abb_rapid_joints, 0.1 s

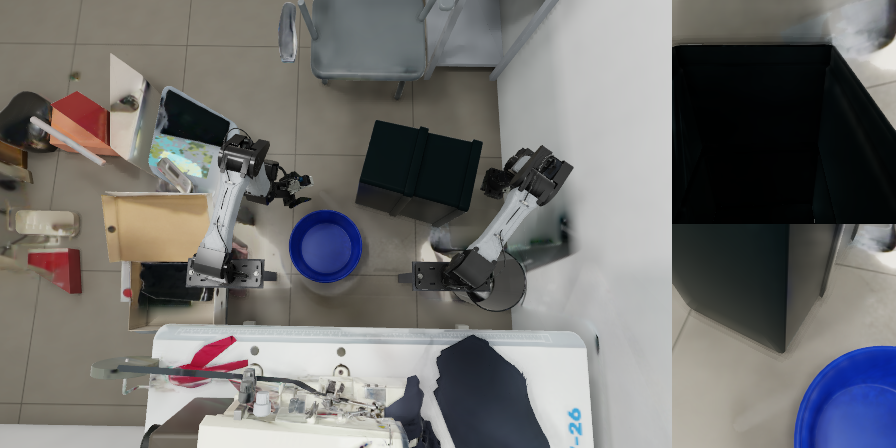R joints 168 176 67 46 43 52, -314 -122 435, -18 74 -65, 97 24 1, 72. L joints 142 177 108 -25 -6 67, -336 549 408, -1 -12 -99, 97 -25 2, 0. Camera 18 -6 1705, -16 0 -99, -2 100 0
T_ROB_R: MoveAbsJ [167.7,176.0,66.6,46.5,43.0,52.4], vmax, fine, tool0;
T_ROB_R: g_MoveTo 71.8;
T_ROB_L: MoveAbsJ [142.3,177.3,108.2,-24.5,-5.9,66.6], vmax, fine, tool0;
T_ROB_L: g_MoveTo 0.0;

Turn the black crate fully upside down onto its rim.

T_ROB_R: g_MoveTo 72.8;
T_ROB_L: MoveAbsJ [145.4,180.5,117.0,-29.5,-6.0,69.7], vmax, fine, tool0;
